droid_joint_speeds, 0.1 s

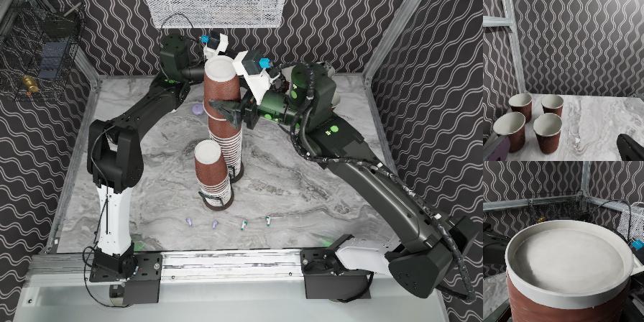R joints 35 78 76 -4 -29 -3, 317 2 412, 46 88 -10, 89 -46 0, 76. L joints -21 130 109 22 68 -2, 491 -44 296, 4 -100 -1, -100 -4 3, 89. Camera -46 -25 830, 43 -1 -90, -2 -100 0

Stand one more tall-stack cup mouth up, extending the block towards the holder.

[-0.14, 0.25, 0.90, -0.60, -0.35, -0.10, 0.18, 0.00, 0.00, 0.00, 0.00, 0.00, 0.00, 0.00]
